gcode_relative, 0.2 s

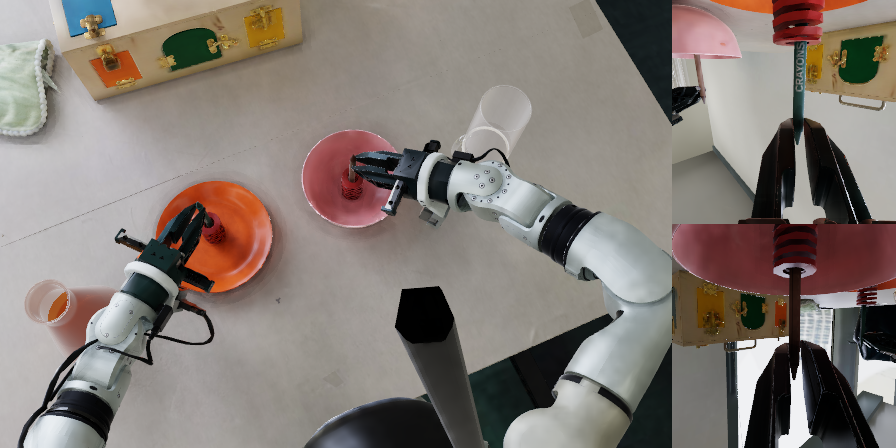R 382 -104 109, 61 66 -43, -73 68 2, 7. L 386 103 111, 70 -66 -25, 69 73 0, 7. Camera 82 30 925, 28 -10 -96, -32 -95 0

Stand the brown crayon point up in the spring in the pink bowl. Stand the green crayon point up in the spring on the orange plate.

T1 G91 G1 X0.6 Y0.2 Z-4.8 A0.0 B0.0 C0.0 S0.0
T2 G91 G1 X0.2 Y0.2 Z-5.8 A-0.2 B0.0 C0.1 S0.0
